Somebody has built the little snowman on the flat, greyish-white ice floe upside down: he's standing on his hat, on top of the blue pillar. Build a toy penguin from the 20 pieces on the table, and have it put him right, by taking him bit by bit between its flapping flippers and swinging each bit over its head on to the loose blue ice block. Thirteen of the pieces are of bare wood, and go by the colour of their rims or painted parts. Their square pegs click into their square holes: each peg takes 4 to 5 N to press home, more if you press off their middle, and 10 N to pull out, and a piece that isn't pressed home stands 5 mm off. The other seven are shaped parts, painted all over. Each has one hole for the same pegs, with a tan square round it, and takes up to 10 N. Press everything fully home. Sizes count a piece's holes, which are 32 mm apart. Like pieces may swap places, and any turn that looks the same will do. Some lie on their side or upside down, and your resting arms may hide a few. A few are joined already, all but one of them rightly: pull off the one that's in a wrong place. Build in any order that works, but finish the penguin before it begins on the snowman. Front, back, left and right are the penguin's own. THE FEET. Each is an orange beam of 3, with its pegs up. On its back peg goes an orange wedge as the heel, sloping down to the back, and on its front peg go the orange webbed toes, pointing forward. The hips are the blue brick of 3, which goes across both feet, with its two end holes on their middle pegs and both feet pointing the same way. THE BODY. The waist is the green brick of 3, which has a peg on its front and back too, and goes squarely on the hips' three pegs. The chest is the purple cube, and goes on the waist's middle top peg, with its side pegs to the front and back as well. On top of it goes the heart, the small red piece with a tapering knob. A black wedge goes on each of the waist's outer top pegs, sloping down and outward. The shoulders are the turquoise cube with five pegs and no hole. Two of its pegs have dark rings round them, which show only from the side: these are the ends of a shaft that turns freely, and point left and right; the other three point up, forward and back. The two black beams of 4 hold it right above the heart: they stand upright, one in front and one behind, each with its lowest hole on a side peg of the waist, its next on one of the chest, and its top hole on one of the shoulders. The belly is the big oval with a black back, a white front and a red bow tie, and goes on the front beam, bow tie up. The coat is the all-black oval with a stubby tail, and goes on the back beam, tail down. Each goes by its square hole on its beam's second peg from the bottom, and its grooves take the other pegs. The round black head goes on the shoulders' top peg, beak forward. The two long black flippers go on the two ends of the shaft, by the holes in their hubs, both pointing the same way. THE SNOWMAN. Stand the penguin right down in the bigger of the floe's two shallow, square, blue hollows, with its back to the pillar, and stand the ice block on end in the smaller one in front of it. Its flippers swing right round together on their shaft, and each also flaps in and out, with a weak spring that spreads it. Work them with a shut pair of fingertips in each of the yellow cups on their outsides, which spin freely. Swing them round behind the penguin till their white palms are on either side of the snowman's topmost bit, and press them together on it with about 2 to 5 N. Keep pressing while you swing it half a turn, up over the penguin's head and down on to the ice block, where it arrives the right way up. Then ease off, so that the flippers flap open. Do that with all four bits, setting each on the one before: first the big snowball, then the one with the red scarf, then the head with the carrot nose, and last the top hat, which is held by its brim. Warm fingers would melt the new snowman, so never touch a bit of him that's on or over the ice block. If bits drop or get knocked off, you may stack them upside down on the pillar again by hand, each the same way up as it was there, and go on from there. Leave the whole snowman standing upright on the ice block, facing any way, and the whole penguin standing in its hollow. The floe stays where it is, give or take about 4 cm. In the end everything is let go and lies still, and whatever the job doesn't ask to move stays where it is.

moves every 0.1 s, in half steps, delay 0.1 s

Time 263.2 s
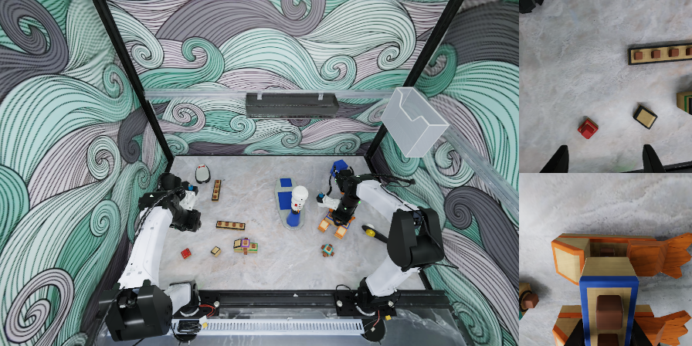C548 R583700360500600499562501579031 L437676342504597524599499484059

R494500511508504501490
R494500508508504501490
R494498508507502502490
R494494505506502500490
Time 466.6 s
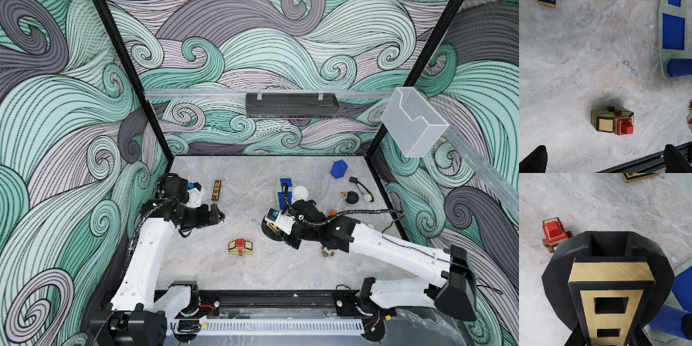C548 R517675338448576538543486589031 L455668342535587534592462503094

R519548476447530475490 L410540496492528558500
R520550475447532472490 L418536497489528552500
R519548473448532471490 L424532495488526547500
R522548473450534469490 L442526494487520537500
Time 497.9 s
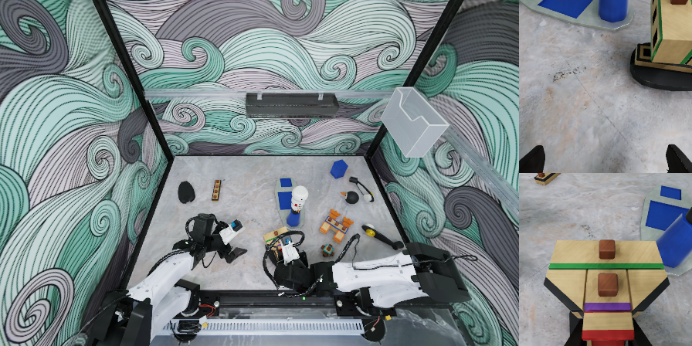C548 R521694328471556578593496537031 L478701338565565539552499415098

R488486510509508511490
R488486510511508509490
R488488510511508509490
R490488506507506508490
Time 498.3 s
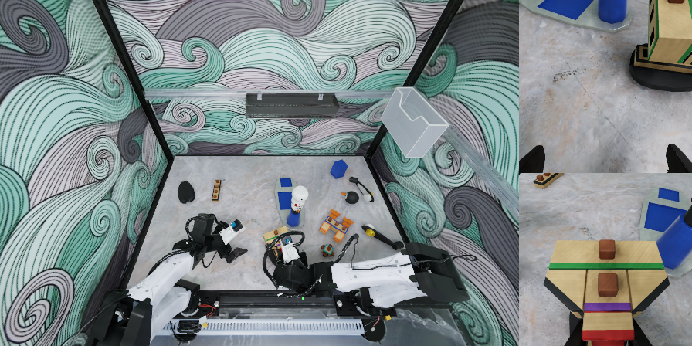C548 R521694328472554579593496536031 L478701338565565539552499414098

R491488505507504508490
R491488505505504506490
R491490505505502506490
R491490505504502505490
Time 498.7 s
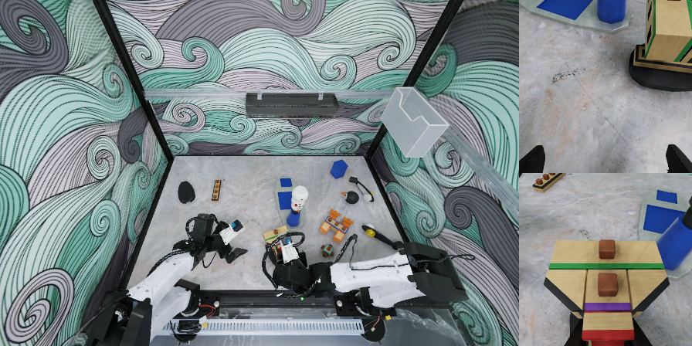C548 R521694328472553580594497535031 L479701338565565539551499414098

R493490504504502505490
R493492504504502505490
R493492504504502505490
R493492504504502505490
R493492504504502505490
R493492504504502505490
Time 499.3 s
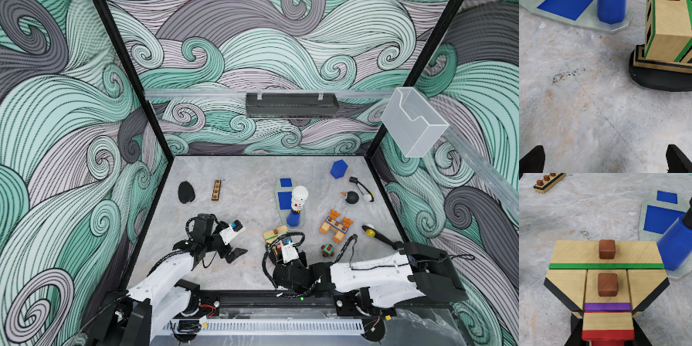C548 R521694328472553580594497535031 L479701338566565539551500414098

R495492504
R497494503
R497496503
R497496500
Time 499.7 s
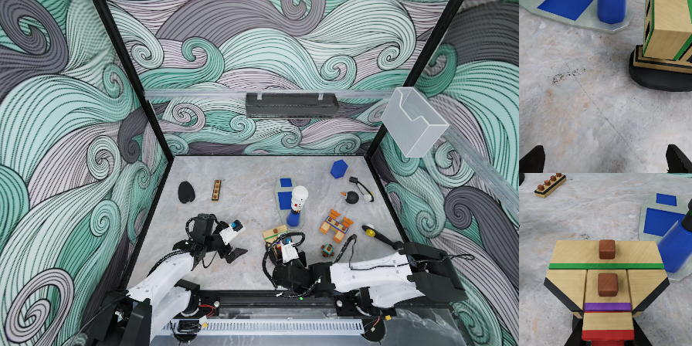C548 R520693329471551581594499534031 L479701338566565539551500414098

hold
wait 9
R497504500
R497512500
R497518500
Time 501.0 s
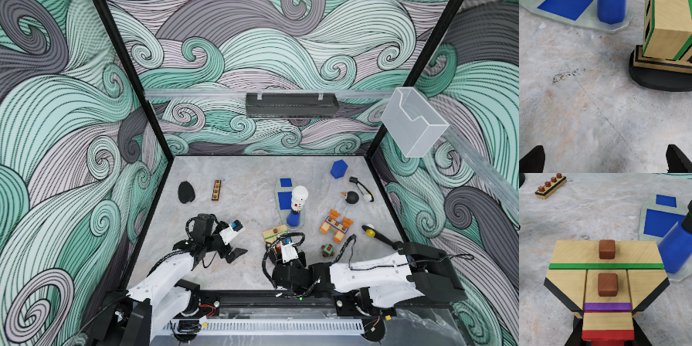C548 R520693329471551581594499534031 L479701338566565539551500414098

R497520500
R499522498
R503524497
R507528499
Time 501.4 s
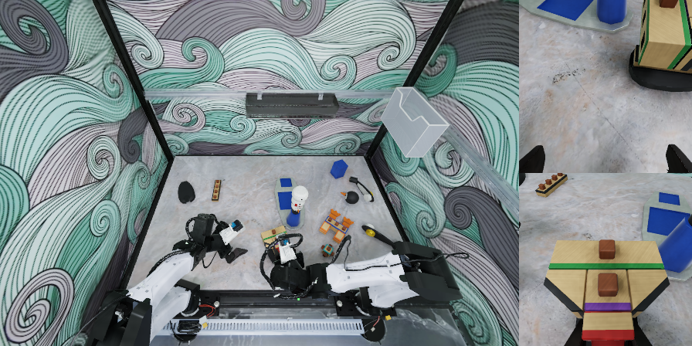C548 R518695329471551581594499534031 L479701338566565539551500414098

R510528499
R510526499
R508524501
R508520501
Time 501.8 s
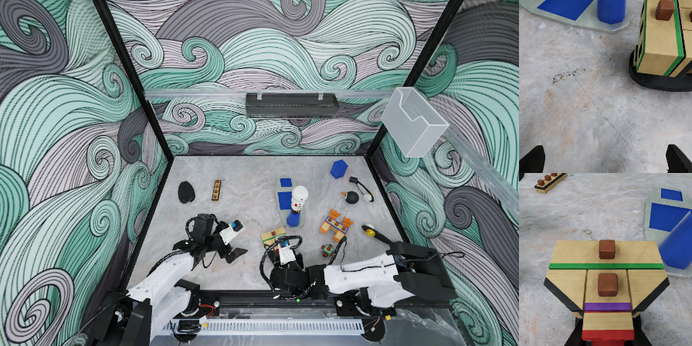C548 R518698329471551581594499534031 L479701338566565539551500414098

R510516499
R510514499
R511512501
R513512500
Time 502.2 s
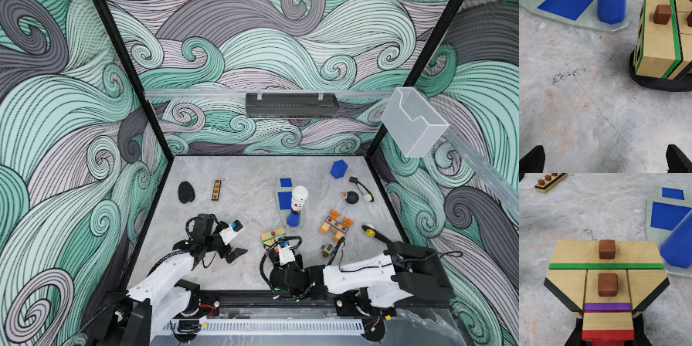C548 R518698329471550581594500534031 L479701338566565539551500414098

R513514500
R513514500
R513514500
R513514500
R513514500
R510510499
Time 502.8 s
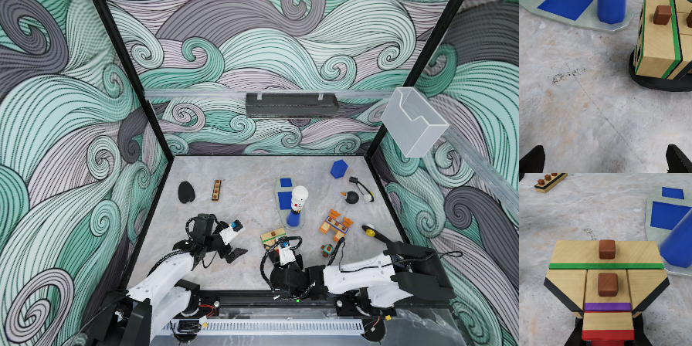C548 R519699329471550581594499534031 L479701338566565539551500414098

R506504500
hold
hold
R503506500501502502490
R503510500
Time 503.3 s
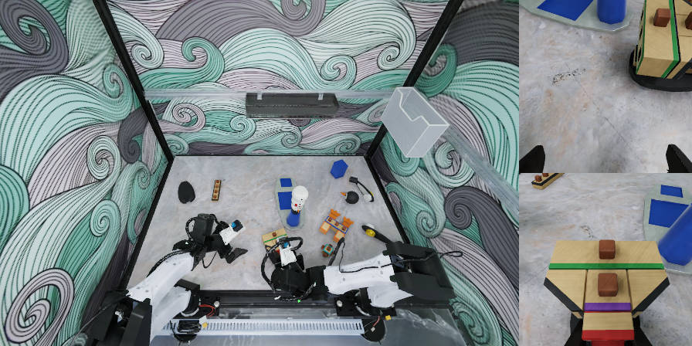C548 R519700329471551581594499534031 L479701338566565539551500414098

R503514500503504500490
R500516500
R500514500
R500516500
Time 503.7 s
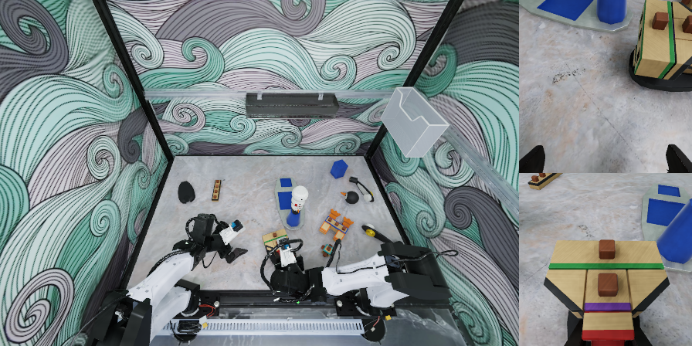C548 R520701329473549583595499532031 L479701338566565539551500414098

R502514499
R502514496
R503514495495498497490
R505514496496498495490
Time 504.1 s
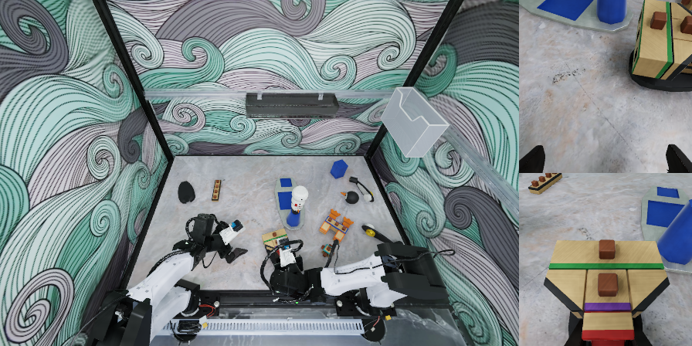C548 R519701329472547584595500531031 L479701338566565539551500414098

R505514496495498494490
R505514496495498494490
R505514496495498494490
R505514496495496494490
R505514496495496494490
R505514496495496494490
R505514496495496494490
R505514496495496494490
R505514496495496494490
R504510489493496492490
R505506485492496491490
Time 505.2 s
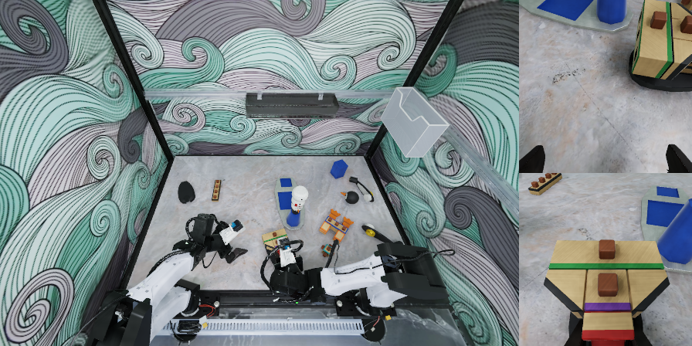C548 R519701329472547584595501531031 L479701338566565539551500414098

R508506488492496491490
R509504492493496492490
R507504499495496494490
R504504505495498494490
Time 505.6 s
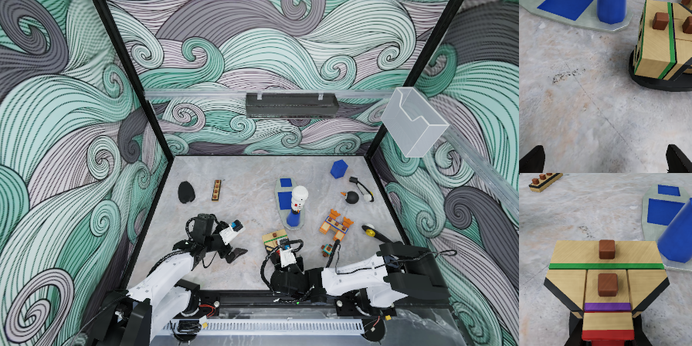C548 R519701329472549583595500532031 L479701338566565539551500414098

R498506501495498494490
R494506500495498494490
R493506492495498494490
R492506488496498495490
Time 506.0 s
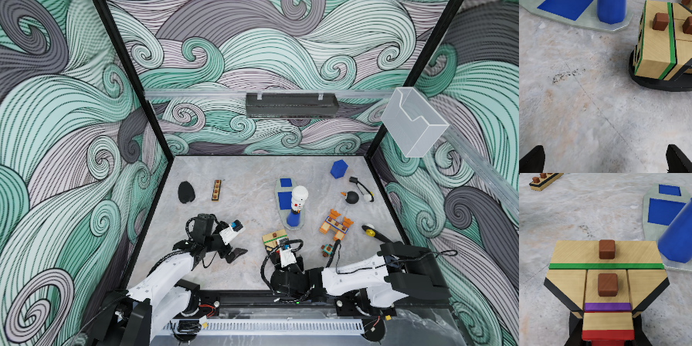C548 R519701329472549583595499532031 L479701338566565539551500414098

R500506487496498495490
R505506488
R510506494
R513506500
